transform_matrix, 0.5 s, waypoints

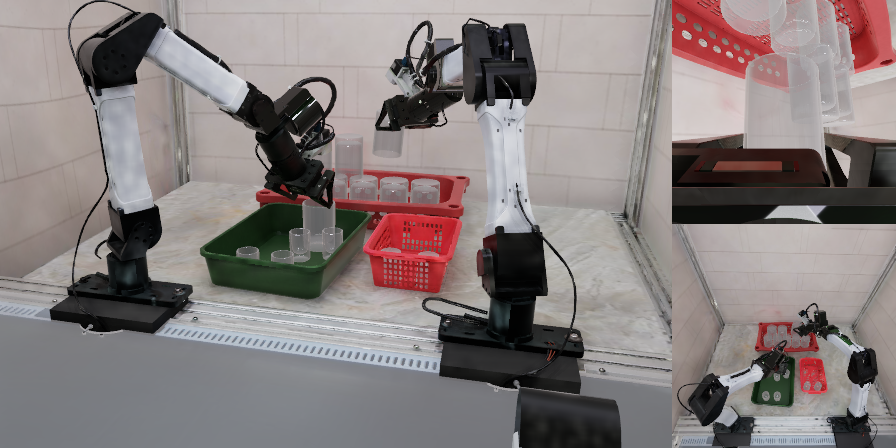R 517 -42 229, 52 69 -49, -78 63 6, 65. L 307 82 115, 57 -21 -79, 37 93 2, 84. Camera -870 -264 489, 92 23 -33, 24 -97 0
right matrix: -0.350 -0.776 0.525 0.517 -0.352 0.628 0.694 -0.042 -0.868 0.058 -0.493 0.229; gripper: 0.065
left matrix: -0.731 0.368 0.574 0.307 0.300 0.930 -0.214 0.082 -0.613 0.015 -0.790 0.115; gripper: 0.084

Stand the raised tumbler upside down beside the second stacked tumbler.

right matrix: -0.307 -0.797 0.520 0.539 -0.427 0.603 0.673 -0.018 -0.850 -0.015 -0.526 0.217; gripper: 0.054
left matrix: -0.723 0.354 0.593 0.311 0.283 0.935 -0.213 0.080 -0.630 0.014 -0.777 0.129; gripper: 0.083
